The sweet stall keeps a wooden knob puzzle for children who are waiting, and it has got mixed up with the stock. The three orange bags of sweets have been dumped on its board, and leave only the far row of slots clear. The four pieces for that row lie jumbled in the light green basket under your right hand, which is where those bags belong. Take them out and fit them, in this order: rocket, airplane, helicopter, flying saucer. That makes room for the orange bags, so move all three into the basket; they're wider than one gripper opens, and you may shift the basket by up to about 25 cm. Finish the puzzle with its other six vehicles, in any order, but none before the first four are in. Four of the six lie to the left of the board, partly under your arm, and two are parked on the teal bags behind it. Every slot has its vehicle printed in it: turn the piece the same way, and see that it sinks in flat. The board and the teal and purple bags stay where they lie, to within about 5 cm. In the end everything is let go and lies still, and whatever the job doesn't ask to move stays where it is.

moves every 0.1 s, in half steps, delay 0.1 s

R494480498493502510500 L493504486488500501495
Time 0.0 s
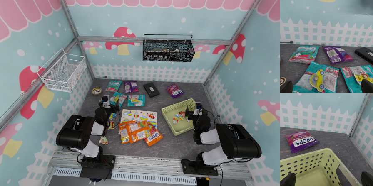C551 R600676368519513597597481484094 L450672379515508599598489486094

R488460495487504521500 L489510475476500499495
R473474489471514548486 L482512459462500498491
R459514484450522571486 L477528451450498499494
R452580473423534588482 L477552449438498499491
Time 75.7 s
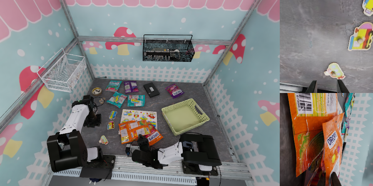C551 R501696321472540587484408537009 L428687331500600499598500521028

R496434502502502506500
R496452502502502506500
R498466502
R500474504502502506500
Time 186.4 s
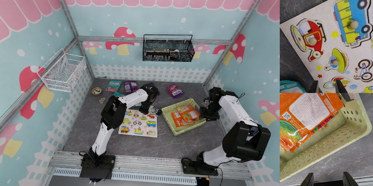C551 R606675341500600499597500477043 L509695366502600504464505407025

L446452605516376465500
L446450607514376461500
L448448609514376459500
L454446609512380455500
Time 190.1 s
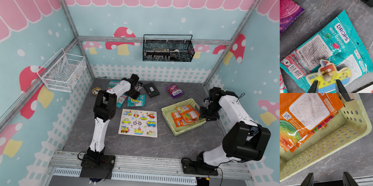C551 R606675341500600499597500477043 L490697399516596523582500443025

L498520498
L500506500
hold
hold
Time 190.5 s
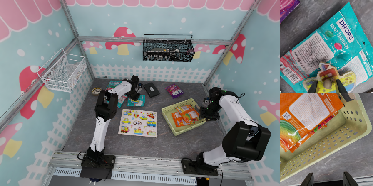C551 R606675341500600499597500477043 L490699399514597521582500443025

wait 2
L500504498
L500510498498500502500
L500510498
L498510496
L498506496498500500495
L498504498498500500495
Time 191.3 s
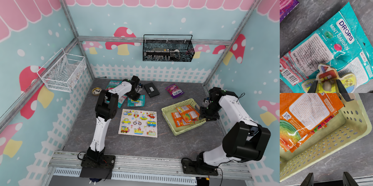C551 R606675341500600499597500477043 L490700399514597521582501443024

L498504498498500500492
L498504498498500500492
L498504498498500500492
L498504498498500500494
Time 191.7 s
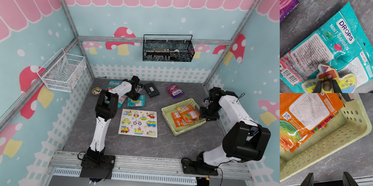C551 R606675341500600499597500477043 L490700399514597521582501443013

L498502498498500500495
L498502498498500500495
L498502498498500502495
L498502498498500502506
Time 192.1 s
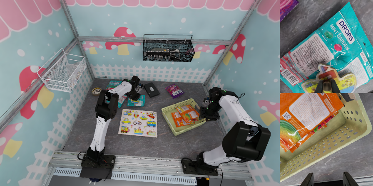C551 R606675341500600499597500477043 L490700399514597521582501443011

L498480498
L498458498
L499432488
L501416478500498500500
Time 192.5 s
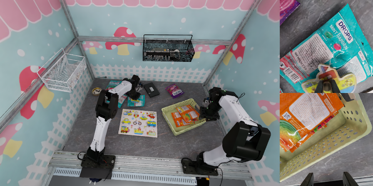C551 R606675341500600499597500477043 L490698399514597520582500443011

L506428424500496498500
L513430377502494498500
L521434343506492496500
L530438348512490491500
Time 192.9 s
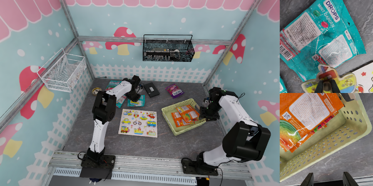C551 R606675341500600499597500477043 L491691382511598515582499443011

L530462360513486489500
L525484366512482491500
L523506369510480491500
L523516369510480491500
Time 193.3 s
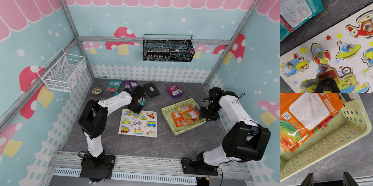C551 R606675341500600499597500477043 L495689359512598516583499445011

L519524381511480489500
L518530395511480489500
L514532435511480489500
L512534467511482489500
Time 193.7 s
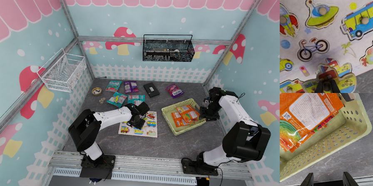C551 R606675341500600499597500477043 L498697334511598517585499448011

L510528495511484489500
L506524508512488491500
L505522512510492493500
L502526508508496496500
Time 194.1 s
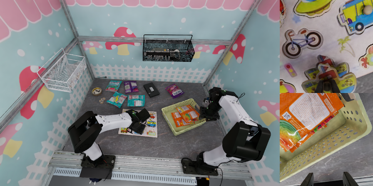C551 R606675341500600499597500477043 L499701334513597520588498453011

L500522504506498498500
L498512502506498498500
L498502504506498498500
hold
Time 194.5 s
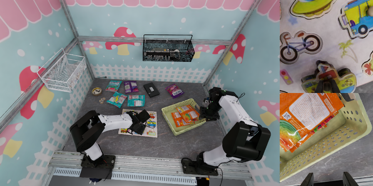C551 R606675341500600499597500477043 L499704334514597521588497453011

L496502500
L494502500
L496500500
hold
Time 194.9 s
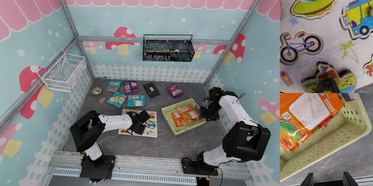C551 R606675341500600499597500477043 L498705334513597522589498453011

L500494502
L500494500
L500494500
L502494500
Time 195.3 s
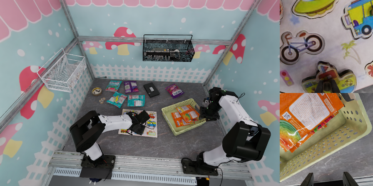C551 R606675341500600499597500477043 L498705334513596523589499454011

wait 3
L500500502
L502502502500500502500
L500504504
L502504504
L502506504
L502506504
L502506504
L502506504
L502506502
L502506502
L502506502
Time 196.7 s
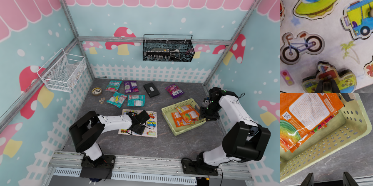C551 R606675341500600499597500477043 L498704334514596523589499454011

hold
hold
L502498502
L502496502
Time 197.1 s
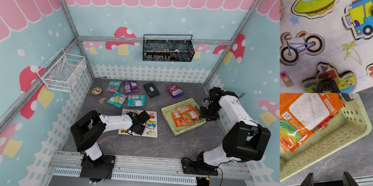C551 R606675341500600499597500477043 L499705335513596523589499454011

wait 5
L498502498498500502500
L498504498
L496508498496500504500
L494514496496500506500
L492514494496500506500
